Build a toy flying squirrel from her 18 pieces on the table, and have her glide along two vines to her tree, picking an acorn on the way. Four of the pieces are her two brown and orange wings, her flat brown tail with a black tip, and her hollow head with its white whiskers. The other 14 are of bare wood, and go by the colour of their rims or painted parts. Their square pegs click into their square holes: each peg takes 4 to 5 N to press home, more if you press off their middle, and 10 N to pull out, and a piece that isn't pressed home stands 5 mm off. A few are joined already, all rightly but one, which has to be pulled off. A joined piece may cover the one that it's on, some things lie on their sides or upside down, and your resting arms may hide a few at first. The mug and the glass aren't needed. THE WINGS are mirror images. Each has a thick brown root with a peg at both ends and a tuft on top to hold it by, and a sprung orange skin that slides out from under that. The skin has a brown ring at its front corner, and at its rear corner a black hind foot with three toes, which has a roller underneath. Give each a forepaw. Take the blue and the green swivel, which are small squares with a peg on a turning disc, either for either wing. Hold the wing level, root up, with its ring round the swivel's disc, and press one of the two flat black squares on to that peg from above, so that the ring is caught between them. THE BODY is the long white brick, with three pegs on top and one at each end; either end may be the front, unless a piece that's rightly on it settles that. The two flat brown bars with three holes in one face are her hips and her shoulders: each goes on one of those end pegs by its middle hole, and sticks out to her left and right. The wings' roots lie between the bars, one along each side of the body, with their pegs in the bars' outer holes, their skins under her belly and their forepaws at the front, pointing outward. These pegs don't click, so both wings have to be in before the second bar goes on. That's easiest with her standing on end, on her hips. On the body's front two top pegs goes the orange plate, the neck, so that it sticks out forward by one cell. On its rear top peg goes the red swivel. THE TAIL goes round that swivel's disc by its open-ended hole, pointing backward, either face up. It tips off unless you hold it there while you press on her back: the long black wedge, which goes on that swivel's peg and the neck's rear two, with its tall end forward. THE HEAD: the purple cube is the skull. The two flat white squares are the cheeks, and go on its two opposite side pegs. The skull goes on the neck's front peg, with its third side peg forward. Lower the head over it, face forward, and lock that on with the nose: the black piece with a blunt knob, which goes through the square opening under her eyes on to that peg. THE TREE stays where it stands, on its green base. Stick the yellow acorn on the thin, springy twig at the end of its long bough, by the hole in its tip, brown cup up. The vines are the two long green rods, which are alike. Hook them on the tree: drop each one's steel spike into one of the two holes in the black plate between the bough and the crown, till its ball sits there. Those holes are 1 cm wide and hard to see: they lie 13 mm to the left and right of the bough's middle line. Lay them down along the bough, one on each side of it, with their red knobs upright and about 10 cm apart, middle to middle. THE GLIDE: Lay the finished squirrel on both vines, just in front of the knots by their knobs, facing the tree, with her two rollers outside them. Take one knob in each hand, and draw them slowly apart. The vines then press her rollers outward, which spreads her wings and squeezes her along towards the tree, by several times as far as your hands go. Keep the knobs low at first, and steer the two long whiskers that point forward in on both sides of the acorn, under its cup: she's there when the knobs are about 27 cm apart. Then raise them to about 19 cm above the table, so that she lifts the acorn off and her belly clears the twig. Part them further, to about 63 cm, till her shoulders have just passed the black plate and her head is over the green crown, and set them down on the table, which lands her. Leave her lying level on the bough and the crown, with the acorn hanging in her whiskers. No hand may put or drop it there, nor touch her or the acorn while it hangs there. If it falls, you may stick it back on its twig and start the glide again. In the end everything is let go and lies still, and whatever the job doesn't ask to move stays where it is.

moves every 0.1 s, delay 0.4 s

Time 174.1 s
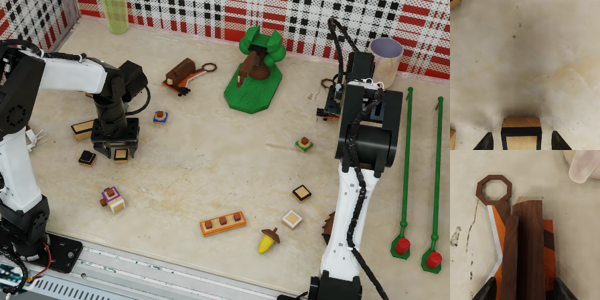C550 R576731483507577563597508478050 L440735443500600499600500505053

R501500499500500500474 L501500500500500500470
R500500499500500500474 L501500499500500500470
R501500499500500500474 L500500499500500500470
hold
